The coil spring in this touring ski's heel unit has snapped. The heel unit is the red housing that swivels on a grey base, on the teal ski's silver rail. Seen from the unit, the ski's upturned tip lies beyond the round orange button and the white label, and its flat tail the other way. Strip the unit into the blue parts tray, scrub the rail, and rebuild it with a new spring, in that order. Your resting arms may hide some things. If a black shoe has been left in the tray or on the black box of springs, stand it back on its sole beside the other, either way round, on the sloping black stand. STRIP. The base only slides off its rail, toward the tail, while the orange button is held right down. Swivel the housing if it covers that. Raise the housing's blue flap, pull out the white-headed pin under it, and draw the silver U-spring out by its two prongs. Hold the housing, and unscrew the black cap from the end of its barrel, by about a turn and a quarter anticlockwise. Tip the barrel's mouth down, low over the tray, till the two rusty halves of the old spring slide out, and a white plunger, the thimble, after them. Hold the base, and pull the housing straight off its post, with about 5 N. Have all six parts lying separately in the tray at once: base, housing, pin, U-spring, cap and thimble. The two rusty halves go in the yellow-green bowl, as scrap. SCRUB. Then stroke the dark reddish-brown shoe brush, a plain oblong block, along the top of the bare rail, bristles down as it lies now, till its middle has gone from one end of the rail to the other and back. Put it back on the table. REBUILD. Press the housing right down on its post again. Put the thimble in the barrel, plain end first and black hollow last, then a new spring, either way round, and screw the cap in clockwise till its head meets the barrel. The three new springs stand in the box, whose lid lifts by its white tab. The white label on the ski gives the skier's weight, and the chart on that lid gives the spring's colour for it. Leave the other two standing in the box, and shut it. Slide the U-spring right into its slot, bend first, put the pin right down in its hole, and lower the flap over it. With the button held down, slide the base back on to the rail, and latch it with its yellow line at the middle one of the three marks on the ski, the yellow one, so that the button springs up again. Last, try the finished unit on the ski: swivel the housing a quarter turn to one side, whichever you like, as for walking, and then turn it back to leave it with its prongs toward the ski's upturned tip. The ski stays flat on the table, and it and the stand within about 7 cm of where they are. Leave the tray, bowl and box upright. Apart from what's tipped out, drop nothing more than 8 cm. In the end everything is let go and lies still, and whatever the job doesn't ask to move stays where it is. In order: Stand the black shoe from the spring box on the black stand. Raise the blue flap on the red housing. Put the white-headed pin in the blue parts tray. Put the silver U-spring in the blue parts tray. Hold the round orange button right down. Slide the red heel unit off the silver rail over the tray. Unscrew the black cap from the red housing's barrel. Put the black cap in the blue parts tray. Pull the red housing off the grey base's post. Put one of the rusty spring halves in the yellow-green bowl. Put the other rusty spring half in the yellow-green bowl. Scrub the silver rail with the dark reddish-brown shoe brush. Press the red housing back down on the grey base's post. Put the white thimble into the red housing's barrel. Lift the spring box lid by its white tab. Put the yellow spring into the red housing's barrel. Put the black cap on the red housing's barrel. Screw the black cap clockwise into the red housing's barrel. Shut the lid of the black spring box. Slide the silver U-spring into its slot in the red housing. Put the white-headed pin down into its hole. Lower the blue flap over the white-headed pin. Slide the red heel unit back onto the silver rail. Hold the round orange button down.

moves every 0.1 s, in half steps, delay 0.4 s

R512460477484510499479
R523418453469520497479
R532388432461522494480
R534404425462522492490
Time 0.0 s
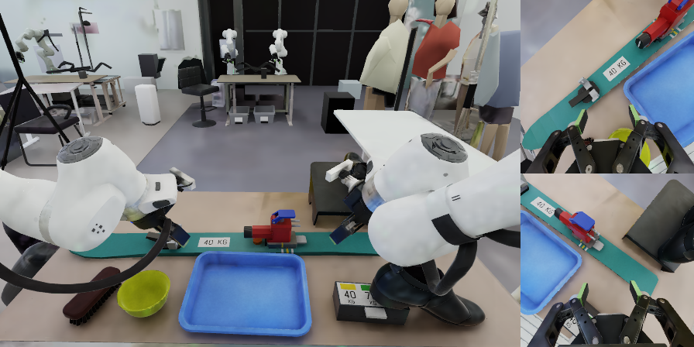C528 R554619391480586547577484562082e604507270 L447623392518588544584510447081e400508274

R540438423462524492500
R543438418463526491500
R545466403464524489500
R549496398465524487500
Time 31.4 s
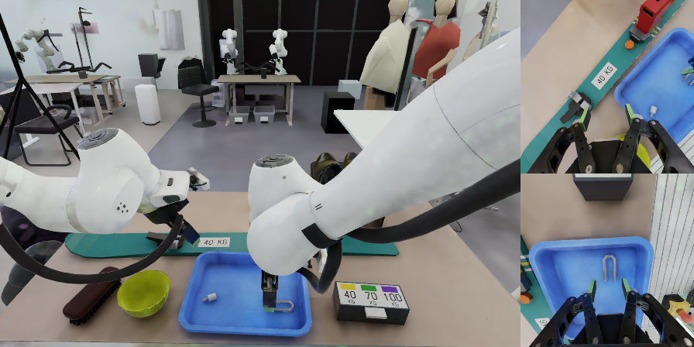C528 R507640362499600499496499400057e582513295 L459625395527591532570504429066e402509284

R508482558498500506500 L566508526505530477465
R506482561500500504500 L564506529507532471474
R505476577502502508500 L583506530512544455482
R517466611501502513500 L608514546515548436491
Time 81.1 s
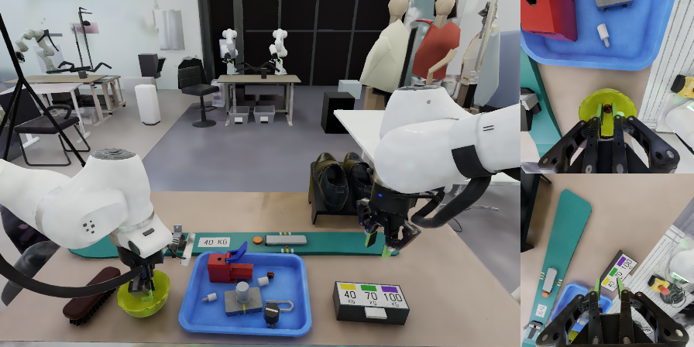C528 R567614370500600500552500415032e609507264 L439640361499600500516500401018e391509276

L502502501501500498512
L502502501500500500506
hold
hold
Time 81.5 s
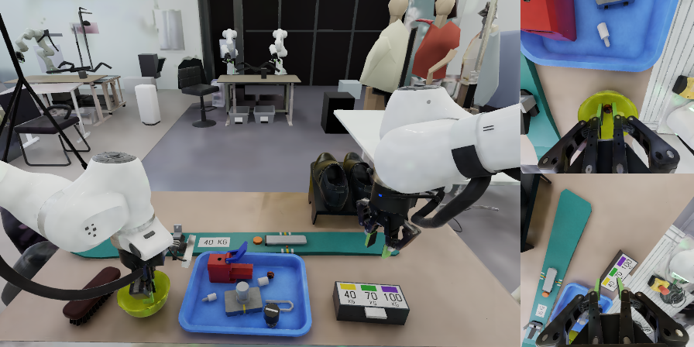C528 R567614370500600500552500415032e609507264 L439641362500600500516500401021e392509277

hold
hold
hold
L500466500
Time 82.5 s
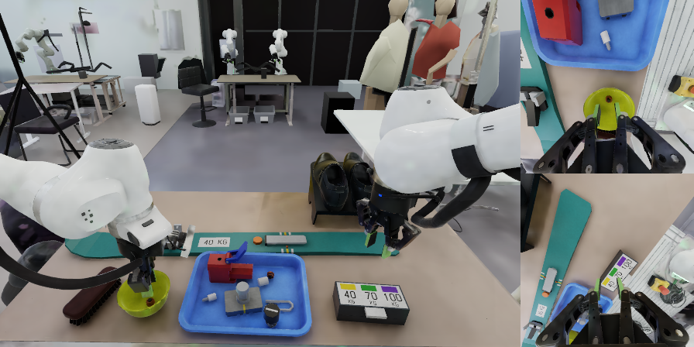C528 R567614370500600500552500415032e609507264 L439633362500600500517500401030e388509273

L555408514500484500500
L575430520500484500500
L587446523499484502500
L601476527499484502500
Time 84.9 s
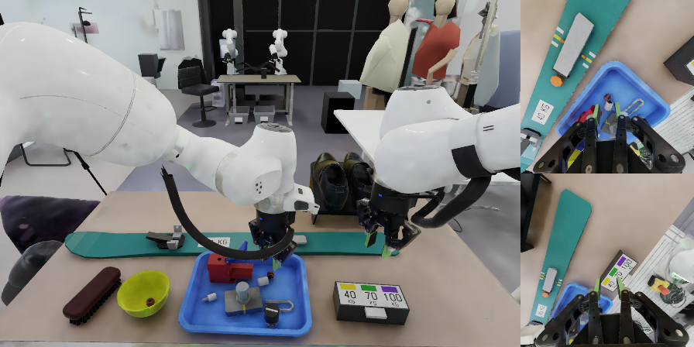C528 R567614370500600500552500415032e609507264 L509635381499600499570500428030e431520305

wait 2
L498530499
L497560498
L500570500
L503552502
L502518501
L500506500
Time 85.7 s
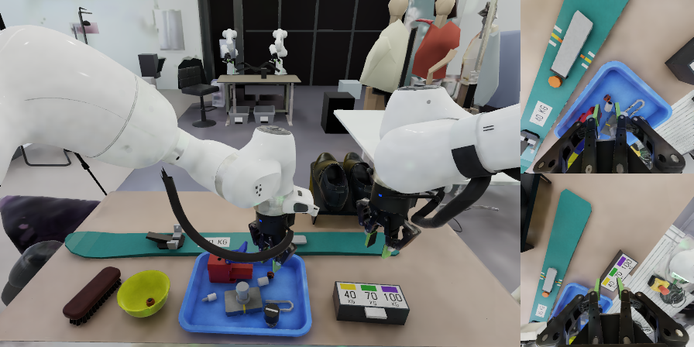C528 R567614370500600500552500415032e609507264 L508638380500600499570500428030e432521305

L502502501503500499470
L502502501501500498470
L500502500500500500473
L498502499500500500481
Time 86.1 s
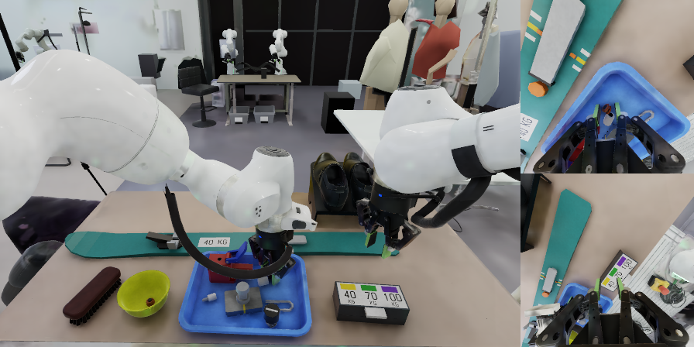C528 R567614370500600500552500415032e609507264 L508647380500600499570500428030e435523308

L499502502500500500481
L499502502500500500481
L499472502
L499444502
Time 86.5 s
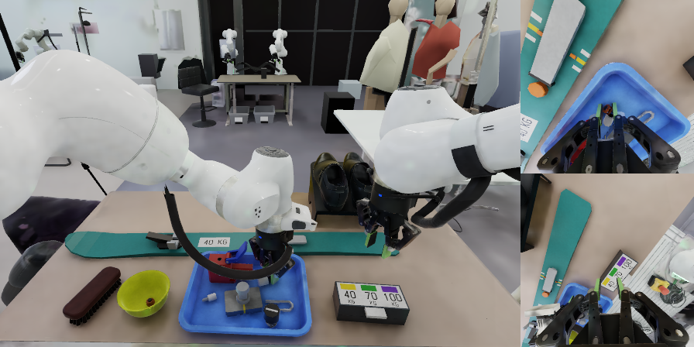C528 R567614370500600500552500415032e609507264 L508647380500600500570499428019e434523308

L494404498
L489390495
L478390493
L470394491
L454404487
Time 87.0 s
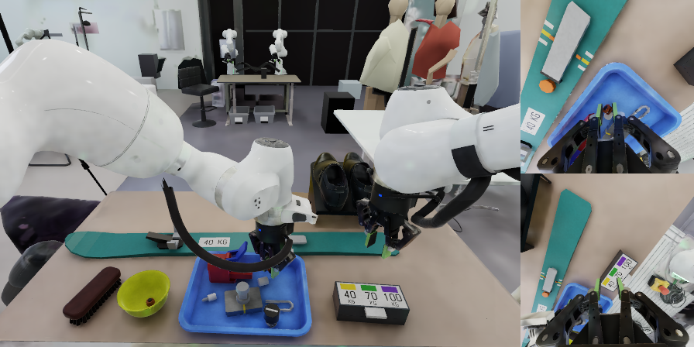C528 R567614370500600500552500415032e609507264 L508640381501600500570499428019e432521306

L443408485
L426424479
L415434476
L402458471
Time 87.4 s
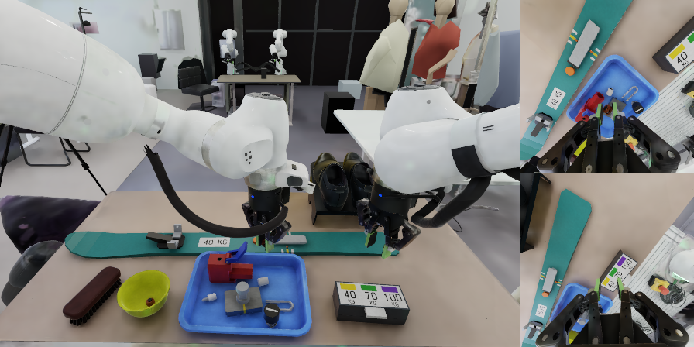C528 R567614370500600500552500415032e609507264 L504617379501600500570499428019e423515298

L398472470
L395496468
L395510471
L397530472
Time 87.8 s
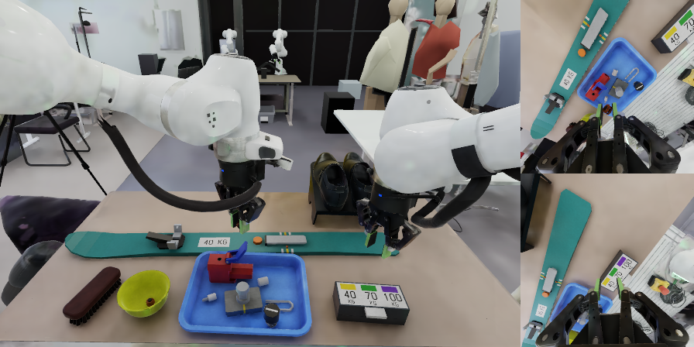C528 R567614370500600500552500415032e609507264 L488602375500600499570499428019e410510288

L403542473
L409556475
L415562476
L423574479
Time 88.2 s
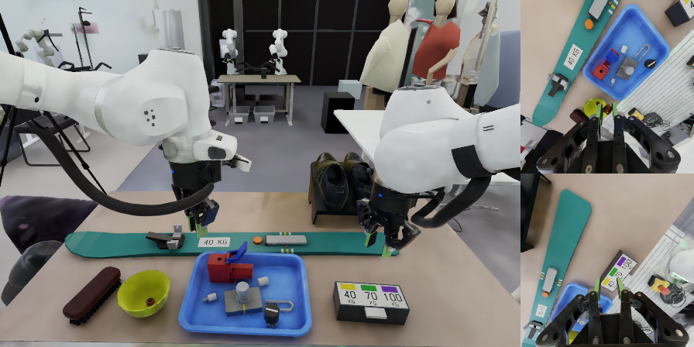C528 R567614370500600500552500415032e609507264 L467601369500600499570499428019e396508276

L429580481
L439590484
L445592489
L470554495
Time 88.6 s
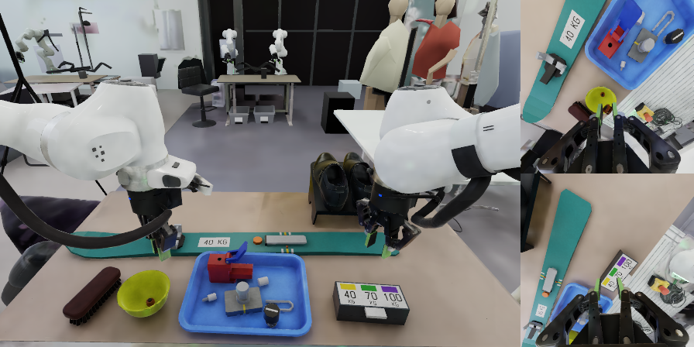C528 R567614370500600500552500415032e609507264 L448613363500600499570499428019e388509268

L492516502
L504490505
L500496500
hold
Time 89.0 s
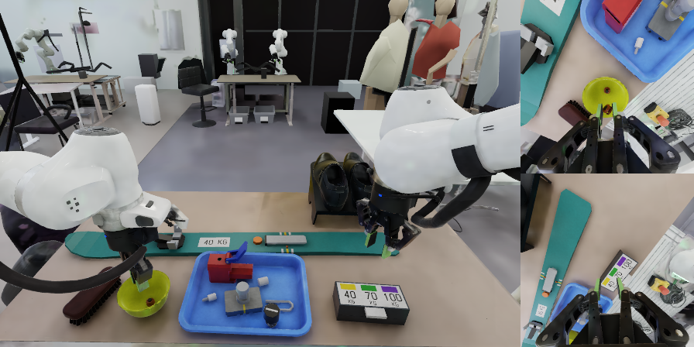C528 R567614370500600500552500415032e609507264 L436631360500600499570499428019e386510266

hold
L500526500
L500552500
L501558503
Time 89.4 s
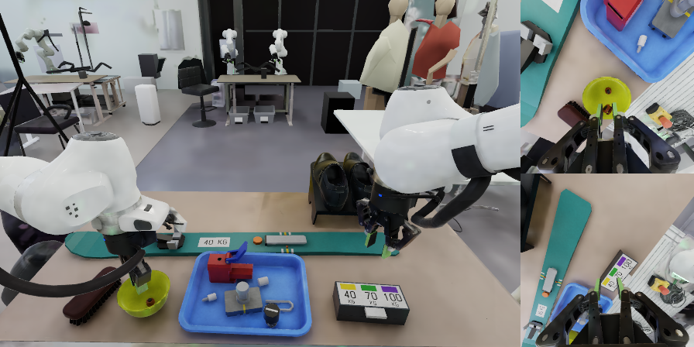C528 R567614370500600500552500415032e609507264 L435631360501600499569499428019e387510268

L501542506
L502514504
L501506503
L502502501500500500514
L500502500500500500510
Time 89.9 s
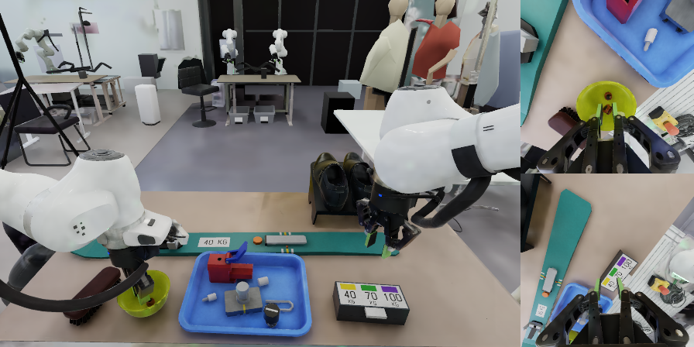C528 R567614370500600500552500415032e609507264 L435640360500600499570500428019e390509272

L500502500500500500510
hold
hold
hold
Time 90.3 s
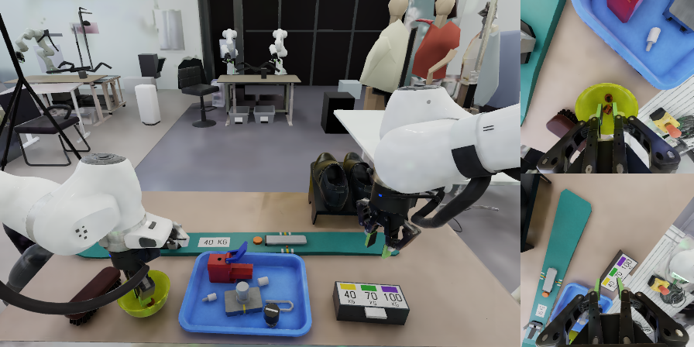C528 R567614370500600500552500415032e609507264 L435642360500600500570500428022e391509274

hold
hold
hold
L500468500
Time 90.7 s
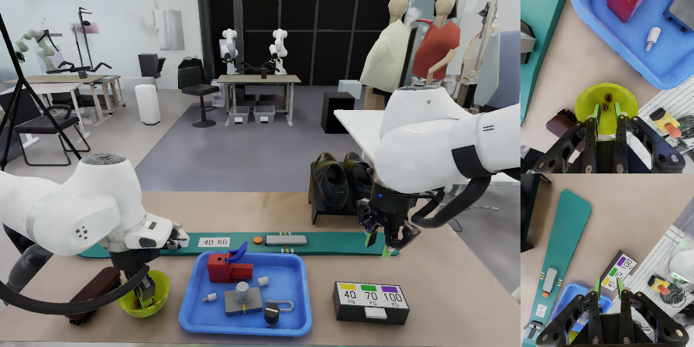C528 R567614370500600500552500415032e609507264 L435642360500600500570500428029e391509273

L500434500
L467422503491482503540
L433436504483464508540
L406472513479456510539
L401490513481456511530
L394502513480456513522
L395500516480456516513
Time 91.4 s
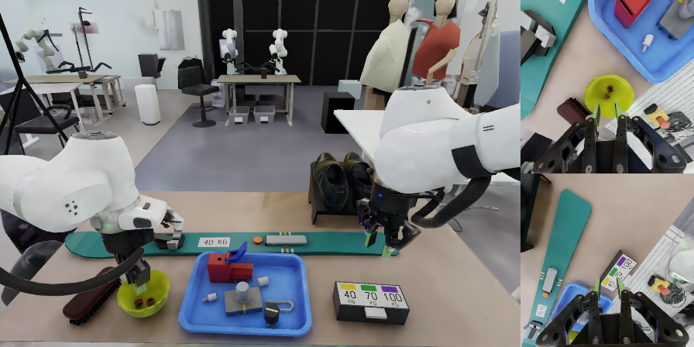C528 R567614370500600500552500415032e609507264 L431630360499600496576498435036e387510268

L441494510488476511505
L485496505495496504500
L509498497
L499498497
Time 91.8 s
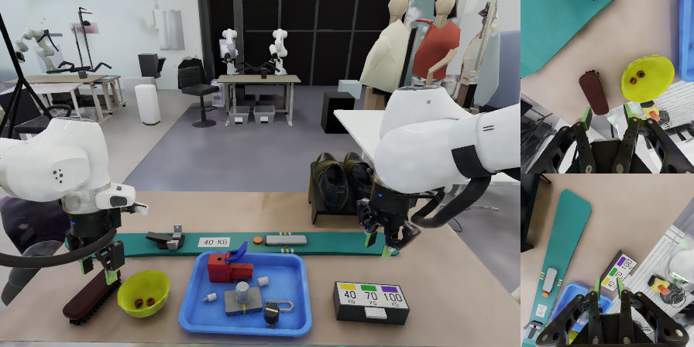C528 R567614370500600500552500415032e609507264 L410629363495598481594498465068e390509271

hold
hold
hold
hold
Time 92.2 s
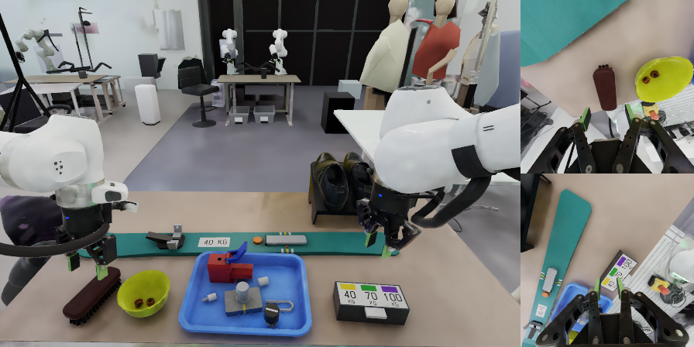C528 R567614370500600500552500415032e609507264 L405628364493597477596500471069e391509275

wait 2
L501522498
L501546498
L499564502
L498562503
L499542502
L502530501
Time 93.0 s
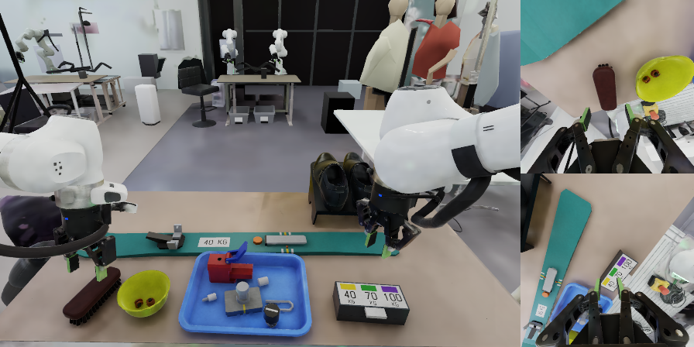C528 R567614370500600500552500415032e609507264 L405630363493597476596500471069e392509275

L501514503
L501508503
L499504502501500498460
L500504500501500498460
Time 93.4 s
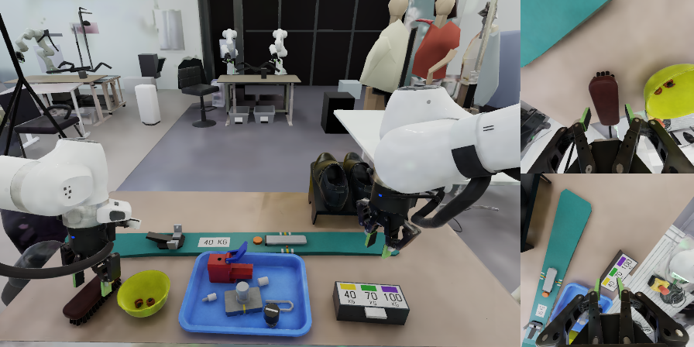C528 R567614370500600500552500415032e609507264 L405641363493597476596500471069e395509282

L500504500500500500460
L502502501502500501460
L501500503502500501460
L501502503502500501460
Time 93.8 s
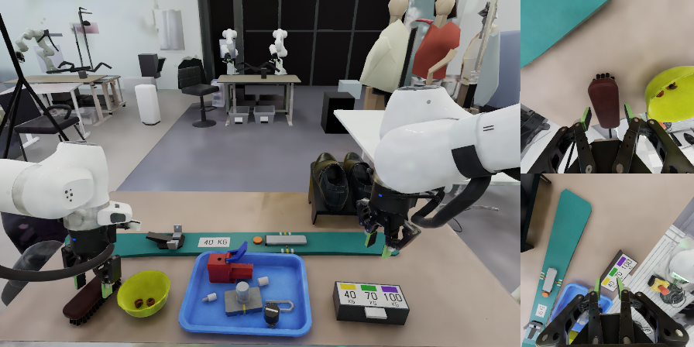C528 R567614370500600500552500415032e609507264 L405642364493597476596500471063e395509283

L500502500500500500460
L500502500500500500460
L500472500
L502440501500498500490
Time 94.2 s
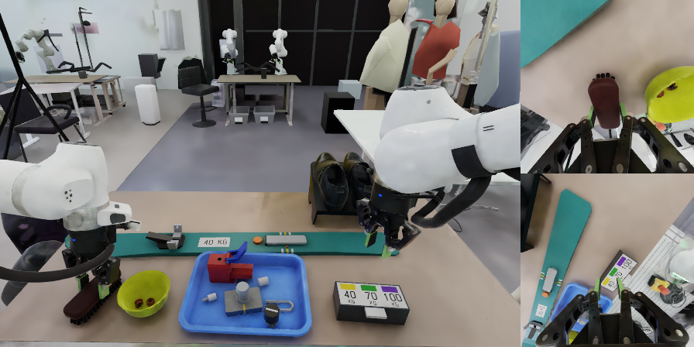C528 R567614370500600500552500415032e609507264 L405642364493597477596500471048e395509283

L522408507503484502490
L542402513505470503490
L571422522503464502490
L584436528503464499490
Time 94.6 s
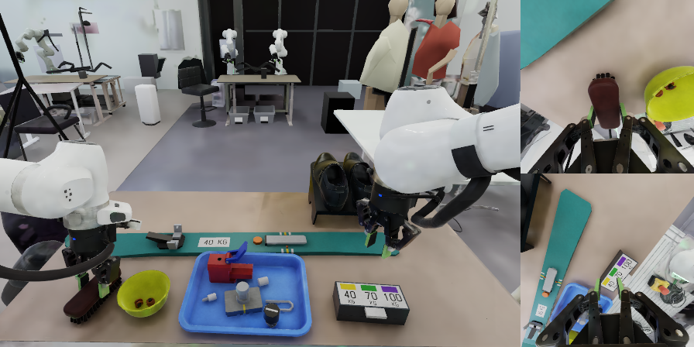C528 R567614370500600500552500415032e609507264 L405640364493597477596500471048e394509281

L594452534504464500490
L597460534503464502490
L600466536502464501490
L601470539503464499490
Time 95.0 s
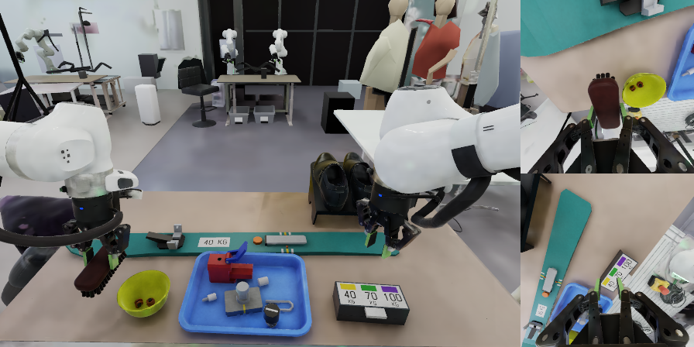C528 R567614370500600500552500415032e609507264 L416622368497598480600502493048e392509274

L602474537503464499490
L602480537503464499490
L604484538501464498490
L604488541501462498490
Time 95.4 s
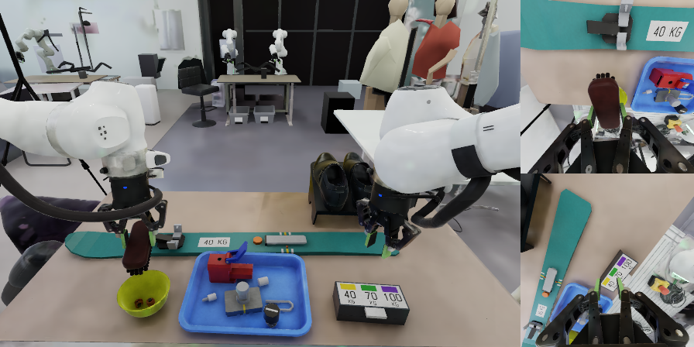C528 R567614370500600500552500415032e609507264 L436614375501599483598502520048e397508279

L604488538501462498490
L606490539501464498490
L606494539499464497490
L604496541499464497490
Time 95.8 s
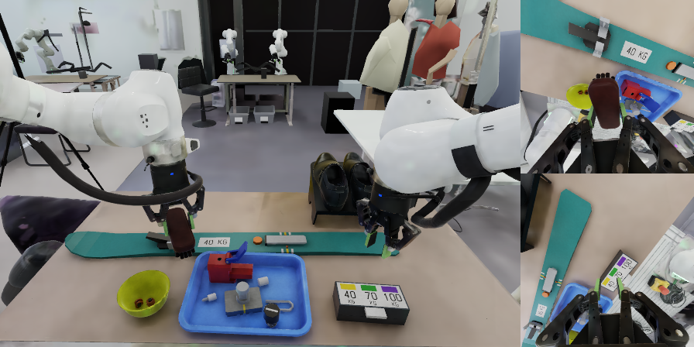C528 R567614370500600500552500415032e609507264 L457611383506599487589501546048e405509288

L606500539499464497490
L607502538499464497490
L606506539499464497490
L604508541499464494490
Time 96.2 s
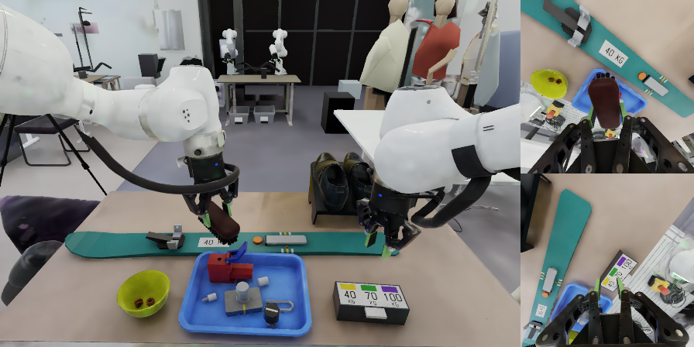C528 R567614370500600500552500415032e609507264 L479610391511599490572499569048e413512297

L604512538499464494490
L601516539498464496490
L601524539498464496490
L603530540497464493490
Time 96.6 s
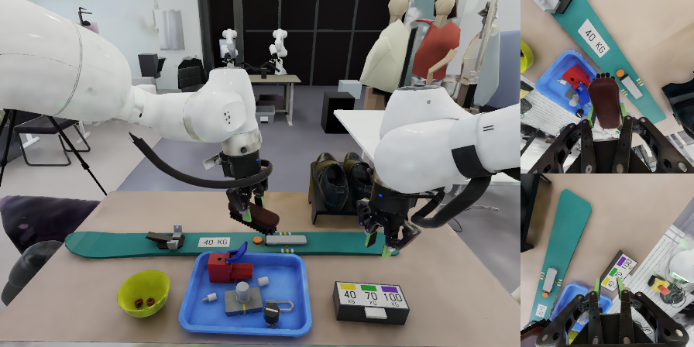C528 R567614370500600500552500415032e609507264 L501611399515599494551498586048e424519307

L592548538497464493490
L585558533496464495490
L557570522496470495490e533554533
L534572514496478495490e520540525
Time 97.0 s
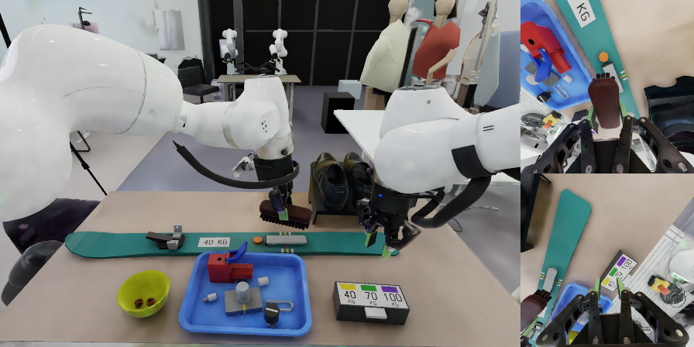C528 R567614370500600500552500415032e609507264 L522616406519598497525498597048e435528315

L507540507498490496490
L503508502
L504488498
L498494499
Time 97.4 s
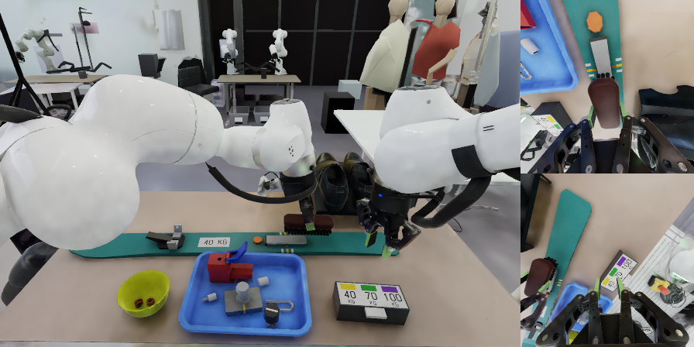C528 R567614370500600500552500415032e609507264 L537630412523597500501500600048e445540322

hold
hold
hold
hold
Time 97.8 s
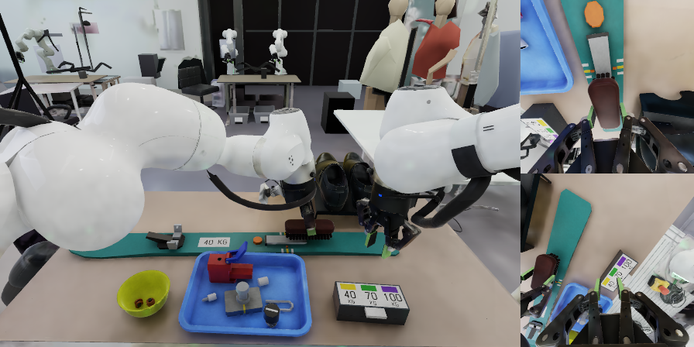C528 R567614370500600500552500415032e609507264 L537633412524597500498500600048e445542323

hold
hold
L500506500
L498512499
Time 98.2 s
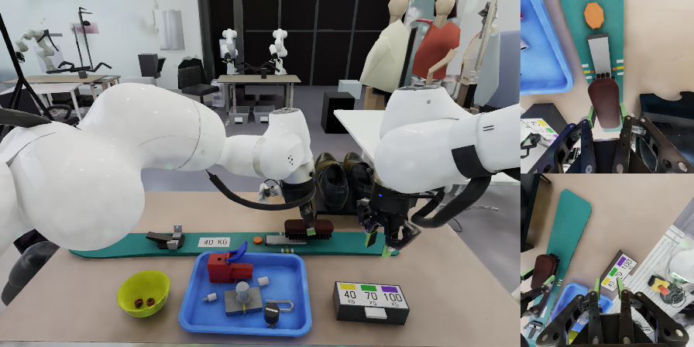C528 R567614370500600500552500415032e609507264 L537633412524597500499500600048e445542323

L498518499
L498518499
L501510498501500491490
L503502499501500484490
L478498500501500487490
L458502499500500493490
L450504496500500496490
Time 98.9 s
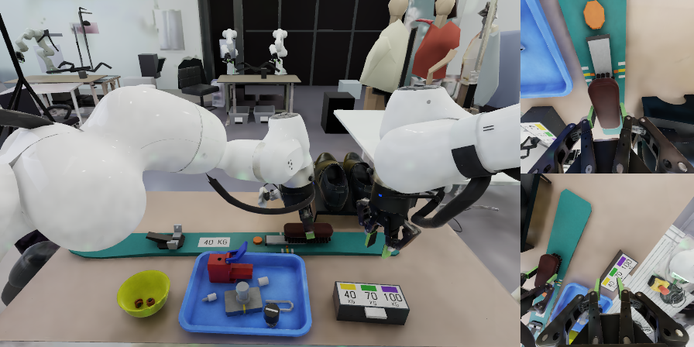C528 R567614370500600500552500415032e609507264 L537636412525597500499501600048e445542324

L454502497502500494490
L460502496501500506490
L464502496501500517490
L463502498500500519490
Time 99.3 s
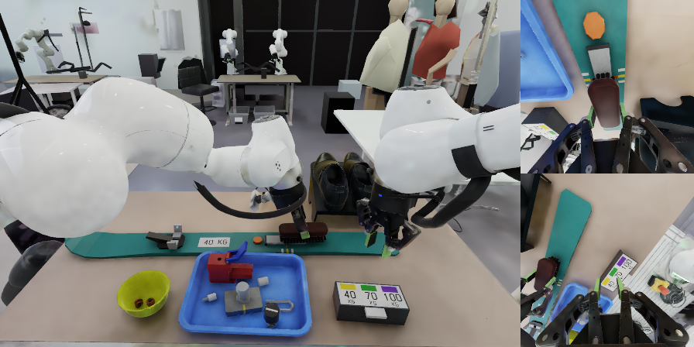C528 R567614370500600500552500415032e609507264 L532636412532595500499501600048e441538323

L460500500500498514490
L448502503500498507490
L448500500501500506490
L452502498501500506490
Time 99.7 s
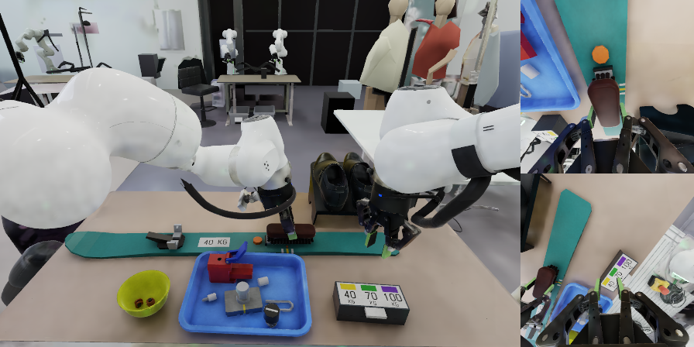C528 R567614370500600500552500415032e609507264 L524636412527596500499500600048e438534321

L452502498
L453502499501500506490
L451502499
L469500499
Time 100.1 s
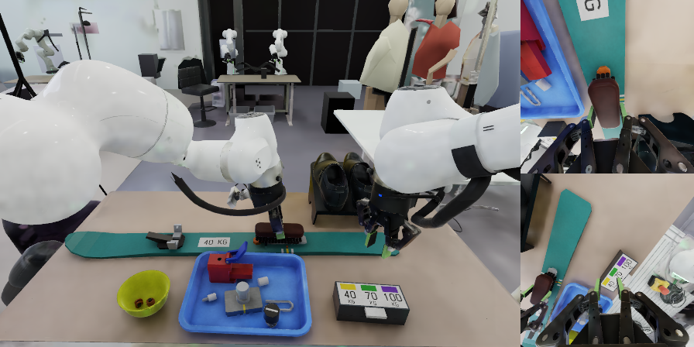C528 R567614370500600500552500415032e609507264 L515636412522597500499501600048e436531320

L489500498
L522500500501500503490
L539502502
L548502502501500506490
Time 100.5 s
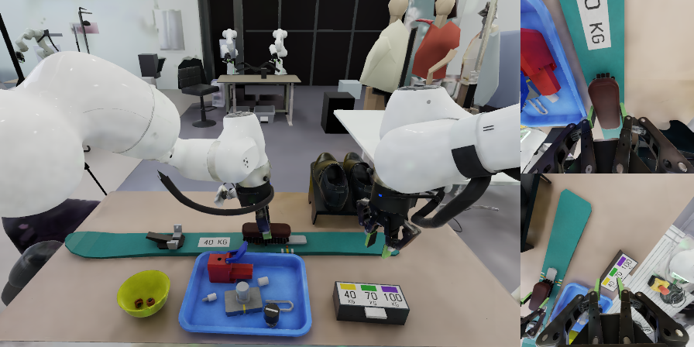C528 R567614370500600500552500415032e609507264 L506636412520598500499501600048e433529318

L543502504
L541500503500498507490
L543502504500498507490
L544500505501500503490
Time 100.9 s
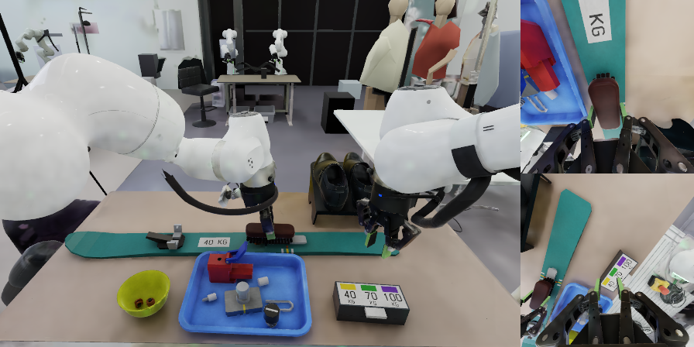C528 R567614370500600500552500415032e609507264 L511636411519598500499500600048e435530319

L540502504
L536500504500500486490
L538500500501498477490
L537502502500500481490
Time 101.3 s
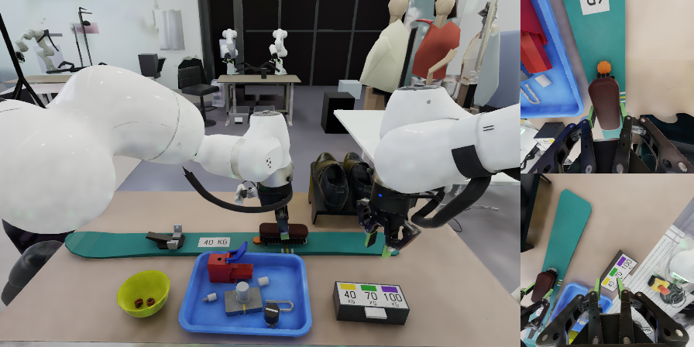C528 R567614370500600500552500415032e609507264 L520636411516599500499500600048e440535321

L539502499501500491490
L550500499500500496490
L548502502502498494490
L526502505
